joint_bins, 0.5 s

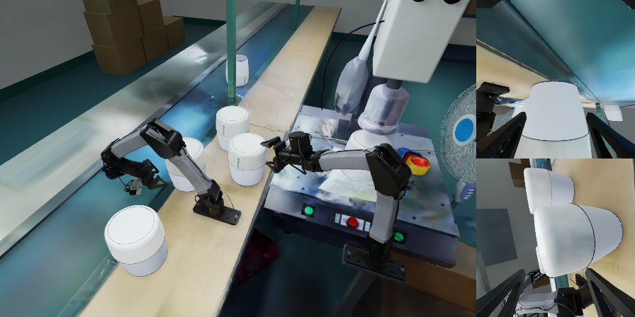R joints 63 102 68 12 -5 87, 228 175 195, 34 86 -38, -14 -35 -92, 92. L joints 100 119 89 -90 29 -36, 28 595 83, 55 -37 -75, 57 82 1, 92. Camera -615 -27 910, 70 28 -65, 36 -93 0

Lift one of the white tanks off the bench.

128 143 117 164 129 130 255 128 128 128 128 128 128 255
